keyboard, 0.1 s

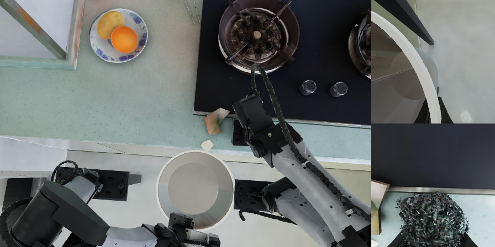R 173 790 120, 0 97 25, 100 2 -5, 53. L 14 854 -154, 40 91 8, -17 15 -97, 12. Camera 816, 0 98 18, 100 0 0

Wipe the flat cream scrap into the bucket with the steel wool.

R> x5 L> x12
